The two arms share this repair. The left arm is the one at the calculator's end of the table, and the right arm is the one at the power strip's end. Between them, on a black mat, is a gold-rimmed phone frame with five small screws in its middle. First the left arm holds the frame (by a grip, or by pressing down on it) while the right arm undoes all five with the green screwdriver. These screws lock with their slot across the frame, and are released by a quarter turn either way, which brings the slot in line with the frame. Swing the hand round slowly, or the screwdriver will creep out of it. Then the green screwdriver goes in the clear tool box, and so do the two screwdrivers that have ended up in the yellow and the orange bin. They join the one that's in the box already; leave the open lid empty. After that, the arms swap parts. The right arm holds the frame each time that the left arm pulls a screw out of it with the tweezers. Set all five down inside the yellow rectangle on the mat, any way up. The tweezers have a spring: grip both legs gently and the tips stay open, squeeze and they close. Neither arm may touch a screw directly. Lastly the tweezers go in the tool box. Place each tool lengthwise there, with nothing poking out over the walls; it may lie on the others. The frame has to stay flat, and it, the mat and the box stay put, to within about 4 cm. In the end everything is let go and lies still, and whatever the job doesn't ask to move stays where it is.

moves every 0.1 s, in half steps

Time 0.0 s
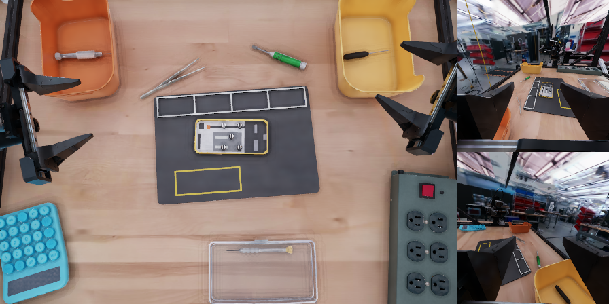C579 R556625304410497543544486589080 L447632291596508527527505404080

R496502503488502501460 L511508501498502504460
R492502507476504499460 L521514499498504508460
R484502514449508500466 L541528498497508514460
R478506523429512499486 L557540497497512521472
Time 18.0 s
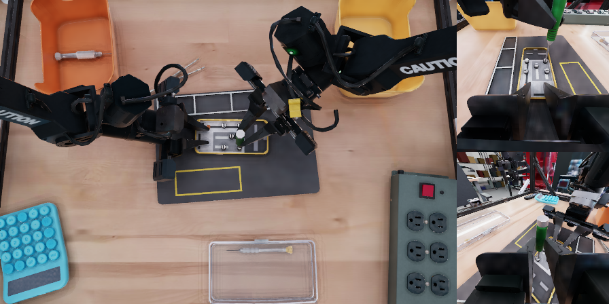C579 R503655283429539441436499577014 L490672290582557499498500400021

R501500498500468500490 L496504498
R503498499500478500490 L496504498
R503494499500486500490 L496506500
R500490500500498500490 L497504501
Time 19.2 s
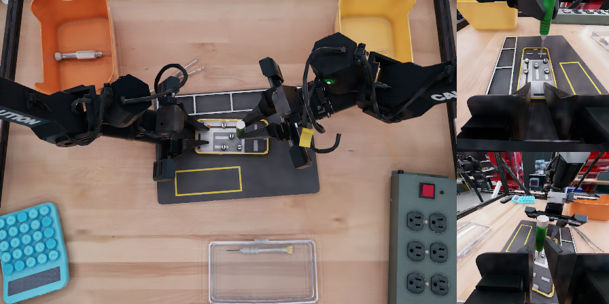C579 R503653287411540477476500597014 L490672290582557499498500400021

R498498517497556501490 L496506498
R498498517497558501490 L496504498
R499498515497558501490 L496506500
R500498518498558499490 L496506500
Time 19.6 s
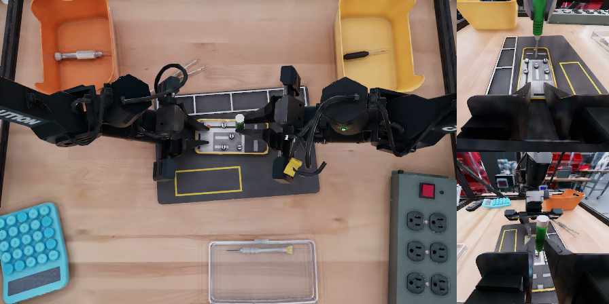C579 R503653291409540514515500599014 L490672290582557499498500400021

R501498516498558499490 L498504499
R500498518499558502490 L498504499
R500498518499558502490 L496504498
R501498516497554501490 L496504498
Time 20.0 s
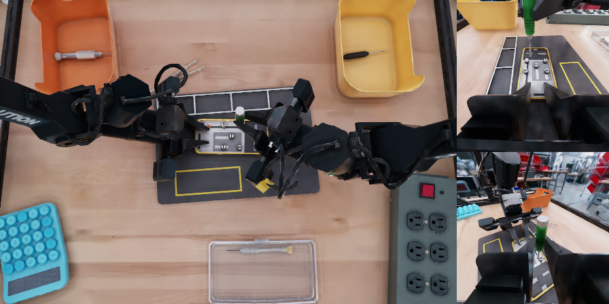C579 R503652294422539548552499585014 L490672290582557499498500400021

R500498513497552501490 L496506500
R501500512498540499490 L496506500
R500498509500528500490 L498504499
R500500504500512500490 L498504499
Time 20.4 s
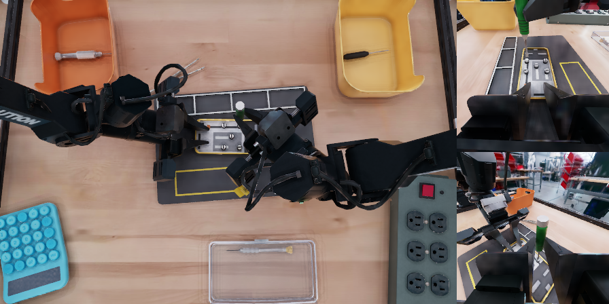C579 R503653296436540566571499570014 L490672290582557499498500400021

L496504498
L496504498
L496506500
L497506501
L498504499
L496504498
L496504498
L496506498
R500502500 L496506500
R499506502 L496504500
R499508502 L498504499
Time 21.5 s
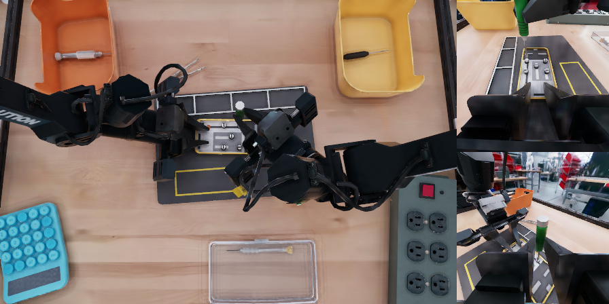C579 R503653296436539566572499570014 L490672290582557499498500400021

R500512500 L498506499
R500510500 L496504498
R500508500 L496504498
R500506500 L496506498
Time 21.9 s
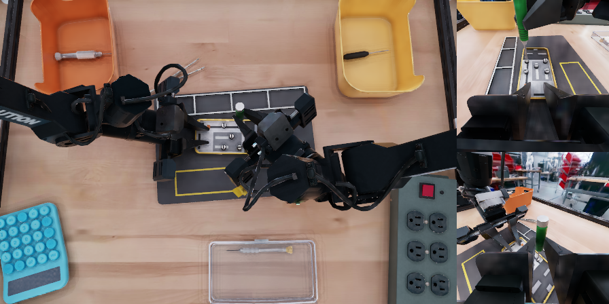C579 R503655296436539566572499570014 L490672290582557499498500400021

R500504500500490500490 L497504501
R500502500500480500490 L496504500
R500500500502472501490 L498504499
R499500497502468501490 L498506499
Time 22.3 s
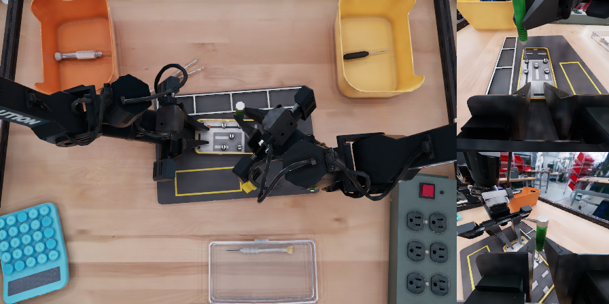C579 R503655296427539557562500579014 L490672290582557499498500400021

R499502497503466499490 L496504498
R499502497501466498490 L496504498
R500502496501464498490 L497506501
R500500496502464501490 L496504500
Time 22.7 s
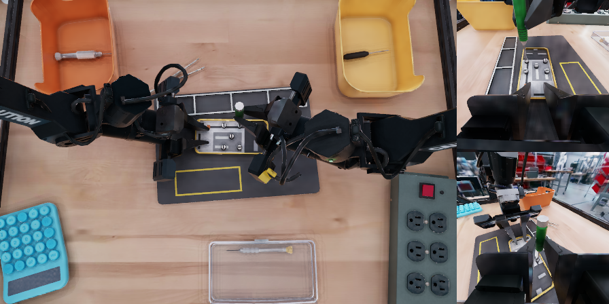C579 R503655296416539538541500591014 L490672290582557499498500400021

R500502496502464501490 L496504498
R501502498501466498490 L498506499
R501502498501466498490 L496504498
R500502496502464501490 L496504498
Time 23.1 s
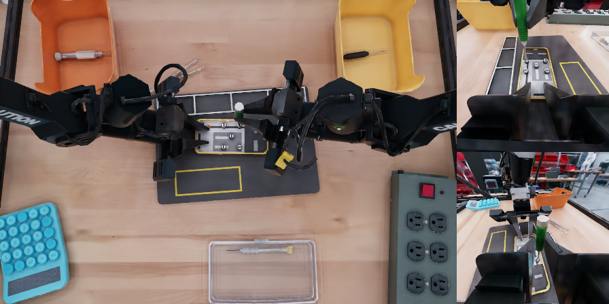C579 R502655296410539520521500598014 L490672290582557499498500400021

R501502494503464499490 L498506499
R502502496501464498490 L496504500
R502502496501464498490 L496504500
R501502498501464498490 L498506499
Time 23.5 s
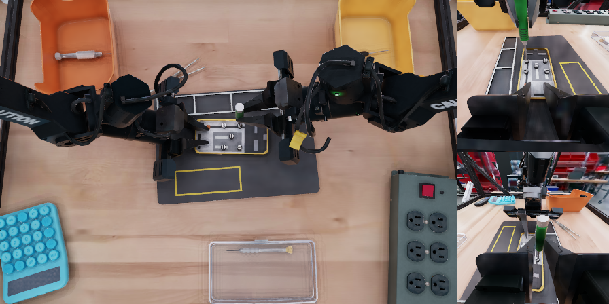C579 R503655295408539494493500600014 L490672290582557499498500400021

R502504496501464498490 L498504499
R501504498500464500490 L496504498
R502504496500464500490 L496504498
R502502496501464498490 L496504498
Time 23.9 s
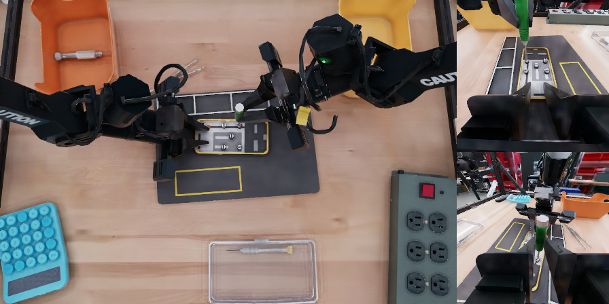C579 R503655295412539471469500595014 L490672290582557499498500400021

R502502496501464498490 L496506500
R502502496501464498490 L496506500
R502502496501466498490 L498504499
R501502498501466498490 L498504499
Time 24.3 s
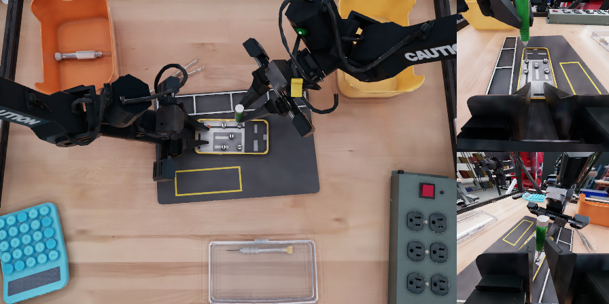C579 R503655294422539451447500585014 L490672290582557499498500400021

R504504497500464500490 L498504499
R503502499500464500490 L496504498
R502500496500470500490 L496504498
R501498498501478498490 L496506500
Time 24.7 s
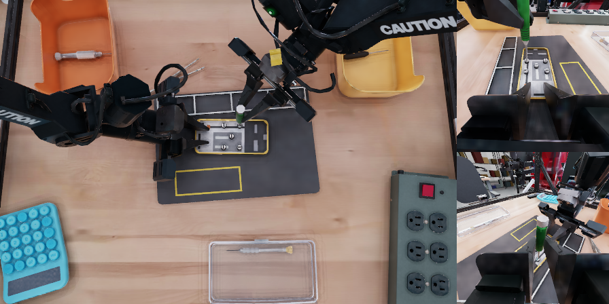C579 R503655294435539435429500570013 L490672290582557499498500400021

R501494498501488498490 L496506500
R500486500 L498504499
R498486499499514502490 L498504499
R495486497497528501490 L496504498
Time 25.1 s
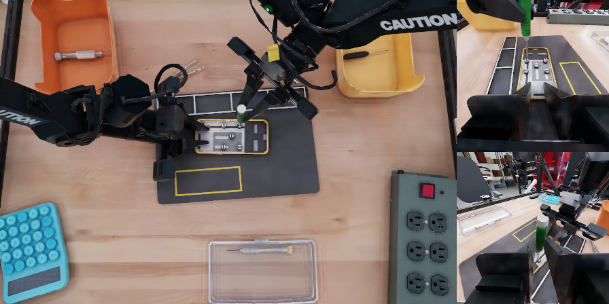C579 R503653293434539436431500572014 L490672290582557499498500400021

R493492496498546499490 L496504498
R493494496498556499490 L496506500
R493500496497560501490 L497506501
R493498496496560503490 L496504498
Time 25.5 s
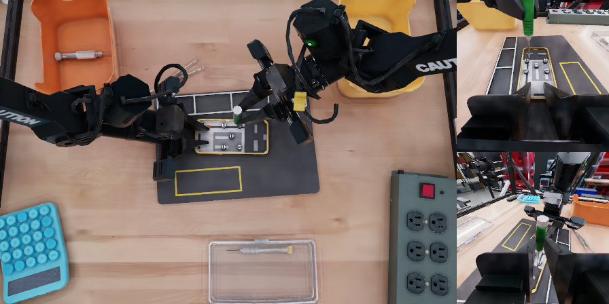C579 R502652293415540465462500592014 L490672290582557499498500400021

R493498496497560501490 L498504499
R495498497497560501490 L498506499
R494498499497560501490 L496504498
R495498497497560501490 L496504498
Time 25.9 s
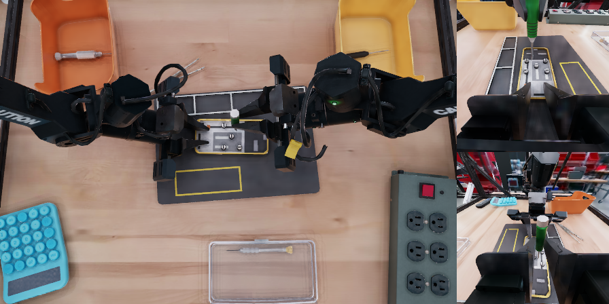C579 R501653292408540502502500600014 L490672290582557499498500400021

R495498497497560501490 L496504500
R496498498497558501490 L496504500
R495498497497558501490 L496506498
R496500498496560500490 L498506499
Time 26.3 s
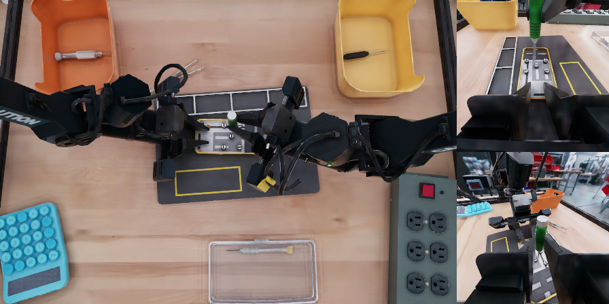C579 R500652291417540538541499591014 L490672290582557499498500400021

R496500498497558501490 L496504500
R499502497497556501490 L496504500
R499500497497542501490 L498506499
R499498497498528499490 L498506499
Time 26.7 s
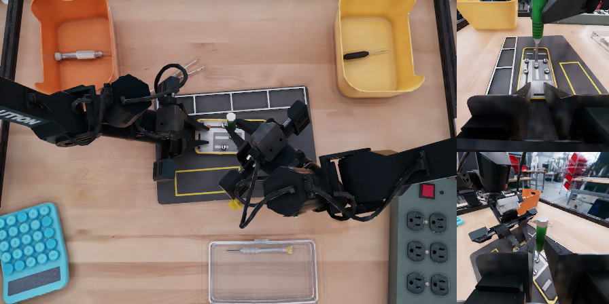C579 R500652291434539564569500572014 L490672290582557499498500400021

R498498499500512500490 L496504498
L496504498
L496506498
L496504500
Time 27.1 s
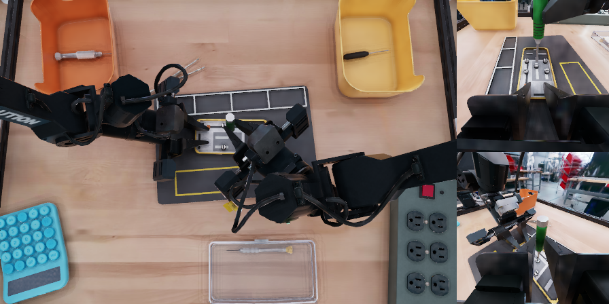C579 R499652291436539566572500570014 L490672290582557499498500400021

L496506500
L498506499
L496506498
L496504498
L498504499
L496506500
L498504499
L498504499
L496504498
L496504498
L496504500
L496506500
L498506499
R500502500 L498504499
R501504503 L496504498
R500508500 L496504498
R500510500 L496504498
R500510500 L497506501
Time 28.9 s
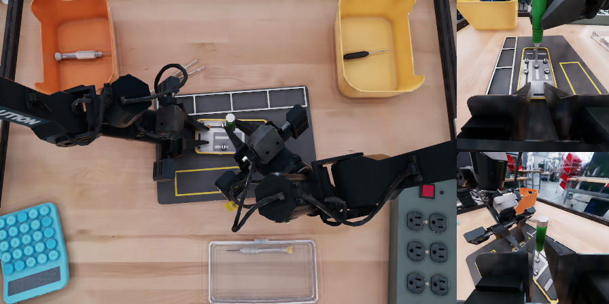C579 R499653291436539566572499570014 L490672290582557499498500400021

R500508500 L497506501
R500506500 L496504498
R500506500 L496504498
R500504500500492500490 L496504498
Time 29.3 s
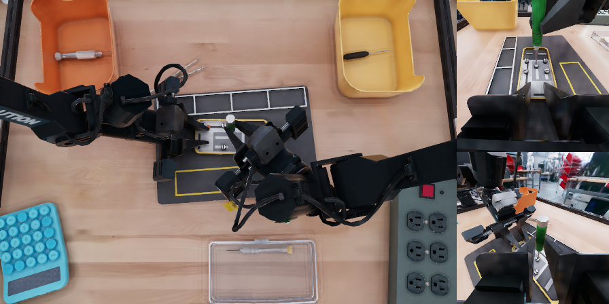C579 R500655291435539566571500570014 L490672290582557499498500400021

R498502499500484500490 L497504501
R500502500501474498490 L496506500
R499502497503466499490 L496504498
R499502497502464501490 L498504499
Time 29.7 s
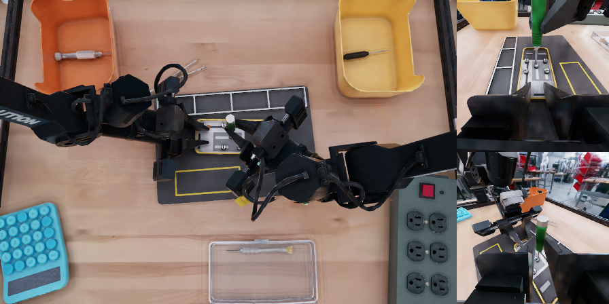C579 R499655291425539553557499582014 L490672290582557499498500400021

R499502497502464501490 L498506499
R499502497501464498490 L496504498
R501502498501464498490 L496504498
R500502496503464499490 L496504500
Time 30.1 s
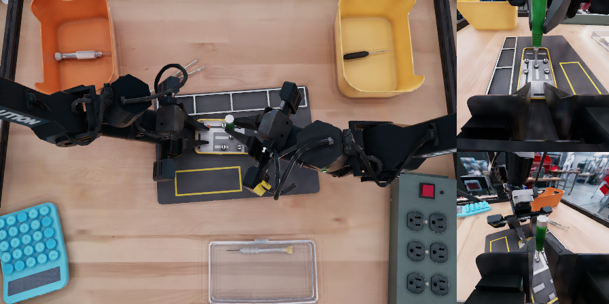C579 R499655291414539533536500593014 L490672290582557499498500400021

R500502496502464501490 L496504500
R499502497502464501490 L498506499
R501502498501466498490 L498506499
R502504496501466498490 L498504499
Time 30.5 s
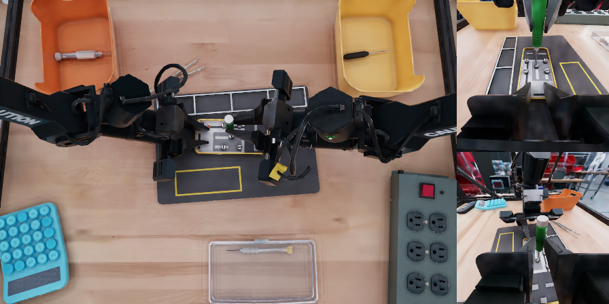C579 R499655290409539511512500599014 L490672290582557499498500400021

R503502495503464499490 L496504498
R502502496503464499490 L498504499
R502502496501464498490 L498504499
R502504496501464498490 L498504499
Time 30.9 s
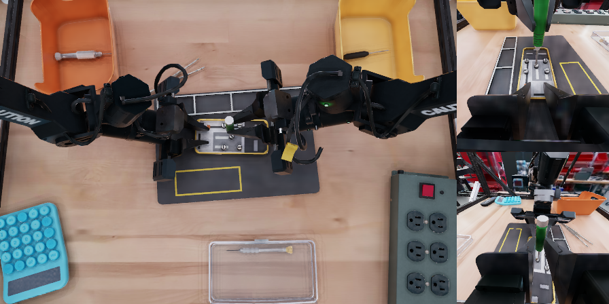C579 R499655290408539492491500600014 L490672290582557499498500400021

R501502498500464500490 L496504498
R501502498501464498490 L496504498
R502502496501464498490 L496506500
R502502496503466499490 L497504501
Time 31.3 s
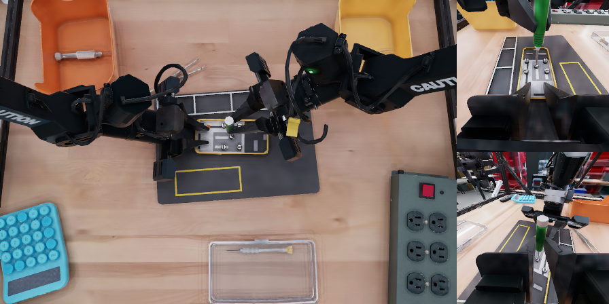C579 R499655289414539467464500593014 L490672290582557499498500400021

R501502498502466501490 L498504499
R501504498500464500490 L496504498
R504502497500464500490 L496504498
R504502497501466498490 L496506500
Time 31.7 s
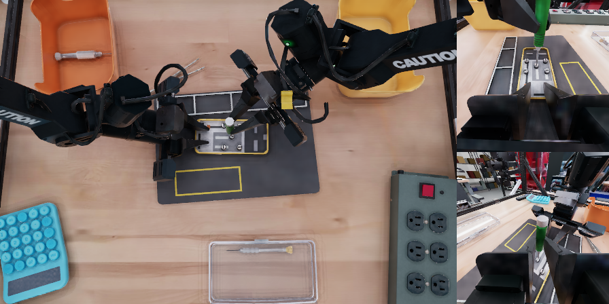C579 R499655289425539447442499582014 L490672290582557499498500400021

R503502499501466498490 L497504501
R501500498501470498490 L498504499
R503498499500476500490 L496504498
R503494499500488500490 L496504498
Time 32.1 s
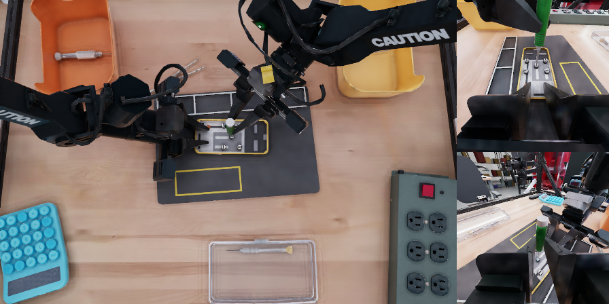C579 R500655288436539434428500569014 L490672290582557499498500400021

R500488500 L497506501
R496486498498512499490 L497506501
R496486498498526499490 L498504499
R495492496497542501490 L496504498
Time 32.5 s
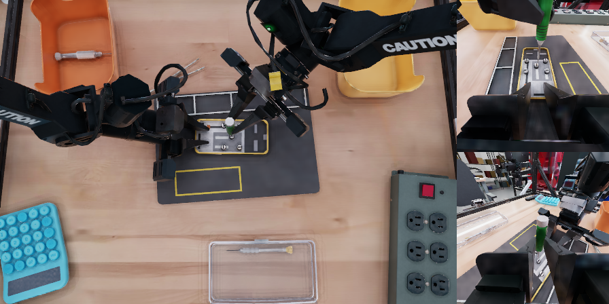C579 R499653288432539438433501574014 L490672290582557499498500400021

R494496495499554502490 L496504498
R493498496497560501490 L497504501
R493498496497560501490 L496506500
R495500497496558500490 L498504499
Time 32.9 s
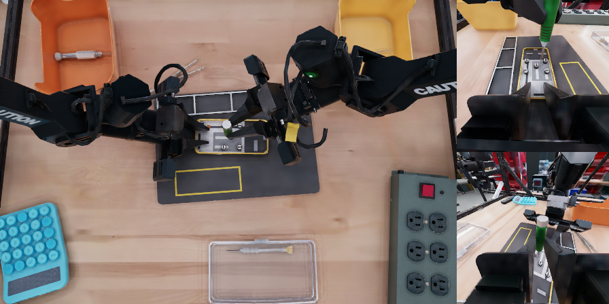C579 R498652287412539473471500596014 L490672290582557499498500400021

R495498497497560501490 L498504499
R494498499497560501490 L496504498
R493498496497560501490 L496504500
R496498500496560500490 L496506500
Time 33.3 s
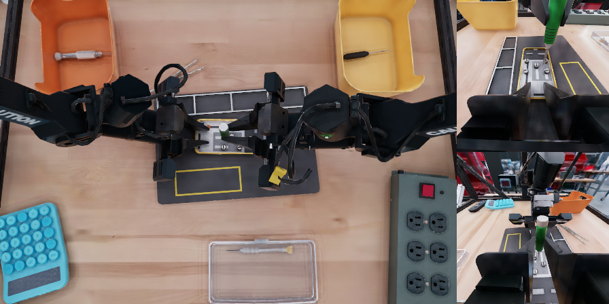C579 R497652286409540511512500599014 L490672290582557499498500400021

R496498498497560501490 L497506501
R496500500497560501490 L498504499
R496498498497560501490 L498504499
R498498499498558499490 L496504498
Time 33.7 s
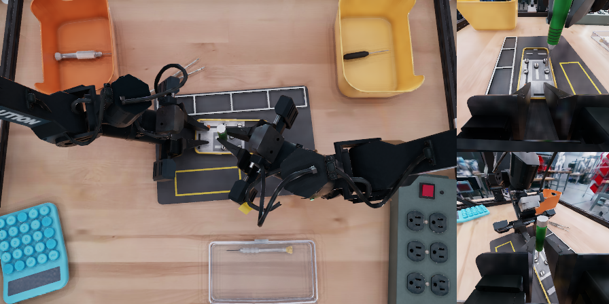C579 R496652286421539547551499586014 L490672290582557499498500400021

R498500499498556499490 L496504500
R498500499498542499490 L496506500
R498500499499528502490 L498504499
R498500499500512500490 L498504499
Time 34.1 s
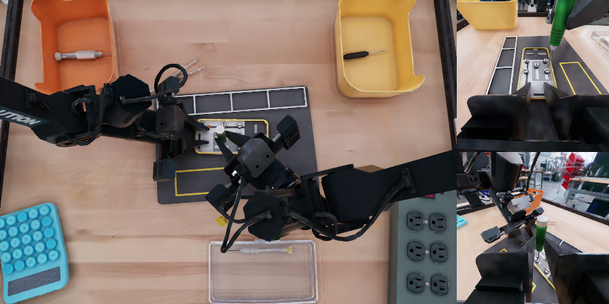C579 R496652286435539566571499570014 L490672290582557499498500400021

L496506498
L496504498
L496506498
L497506501
L497504501
L498504499
L496504498
R500502500 L496504498
R500504500 L496506498
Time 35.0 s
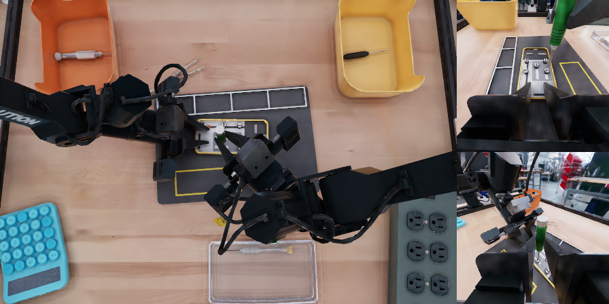C579 R496652286436539566572499570014 L490672290582557499498500400021

R501508498 L496504500
R502510501 L497504501
R503512499 L498506499
R502512501 L498504499
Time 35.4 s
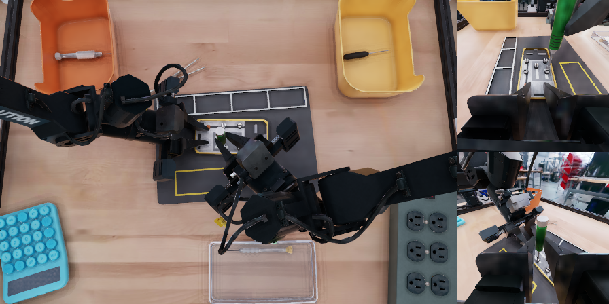C579 R496654285436539566572499570014 L490672290582557499498500400021

R500510500 L496504498
R500508500 L496504498
R500506500500494500490 L496504500
R502506501500488500490 L496506500
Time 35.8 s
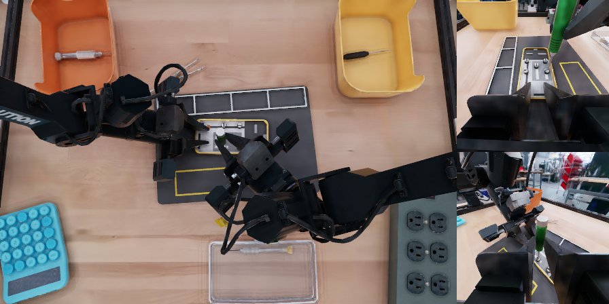C579 R496654285434539565570500571014 L490672290582557499498500400021

R502506501501476498490 L498506499
R500504500503468499490 L498504499
R500504500503464499490 L496504498
R501504498503464499490 L496506498
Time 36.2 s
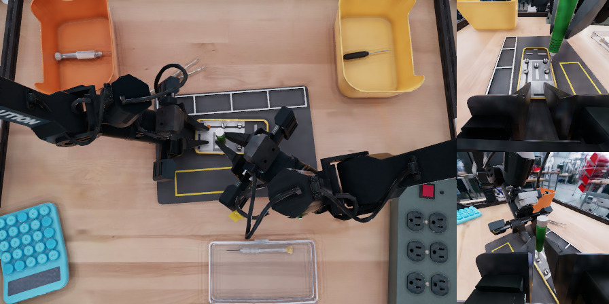C579 R495654285424538552556499583014 L490672290582557499498500400021

R501504498500466500490 L498504499
R501504498501464498490 L497504501
R501504498501464498490 L498504499
R501504498503464499490 L498504499
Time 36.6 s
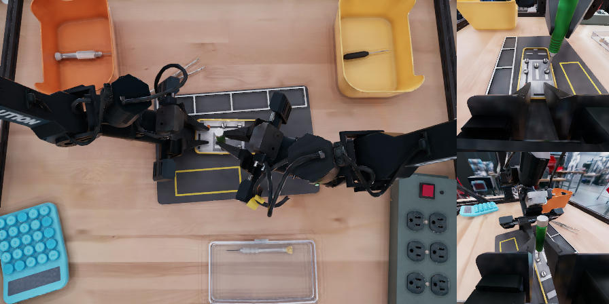C579 R495654285412539529531500595014 L490672290582557499498500400021

R501504498503464499490 L496504498
R502504496503464499490 L497504501
R502504496503464499490 L497506501
R502504496501464498490
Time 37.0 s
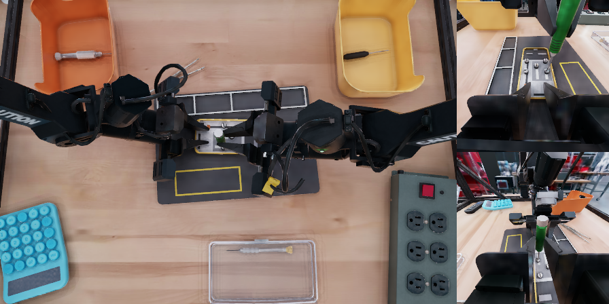C579 R495654285408538507507500600014 L490672290582557499498500400021

R502506496501464498490 L496506498
R502504496503464499490 L498504499
R502504496503464499490 L498504499
R501504498501464498490 L496504500
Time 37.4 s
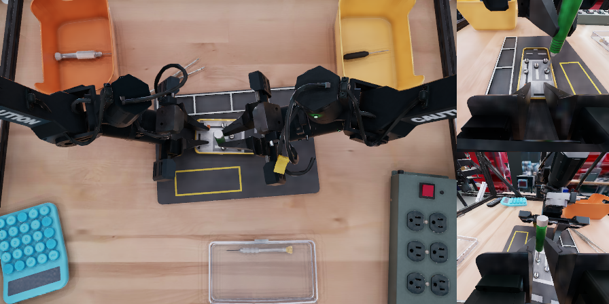C579 R495654284409538484482500598014 L490672290582557499498500400021

R503506499501466498490 L496504498
R504506497503466499490 L498504499
R504506497501464498490 L497506501
R504504497501464498490 L496504500
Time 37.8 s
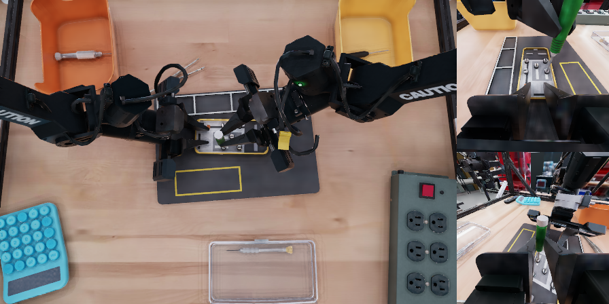C579 R495654284414538465462499593014 L490672290582557499498500400021

R503504499501464498490 L498504499
R503504499501464498490 L498506499
R504504497501464498490 L496504498
R504504497501466498490 L496504498
